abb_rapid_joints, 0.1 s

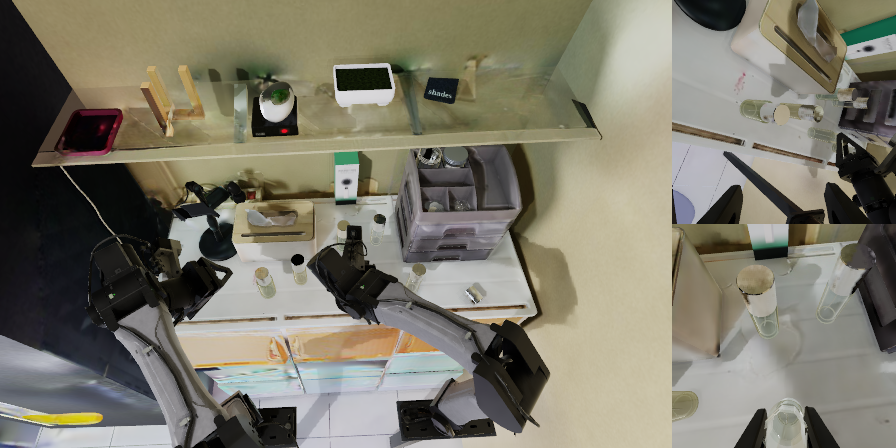R joints 47 84 62 -35 36 42, 313 -25 111, 71 -9 -70, -11 -99 1, 27. L joints 34 68 78 -83 42 -3, 235 249 220, 54 -42 -73, 32 -70 64, 57. Camera -86 33 903, 55 -3 -84, -5 -100 0
T_ROB_R: MoveAbsJ [46.7,84.3,62.0,-35.0,36.0,42.4], vmax, fine, tool0;
T_ROB_R: g_MoveTo 26.7;
T_ROB_L: MoveAbsJ [34.4,67.6,77.8,-83.2,41.5,-3.2], vmax, fine, tool0;
T_ROB_L: g_MoveTo 57.3;

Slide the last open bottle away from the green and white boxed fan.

T_ROB_R: MoveAbsJ [49.8,80.1,58.9,-32.9,37.4,42.4], vmax, fine, tool0;
T_ROB_R: g_MoveTo 0.0;
T_ROB_L: g_MoveTo 57.5;
